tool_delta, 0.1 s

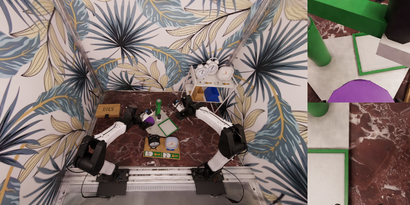R 213 766 478, -24 91 35, 82 0 57, 35. L -13 748 419, 74 57 34, 42 -1 -91, 66. Camera 887, 2 79 62, 100 -3 0

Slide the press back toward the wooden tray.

R500500500500500500501 L505499509500500501486
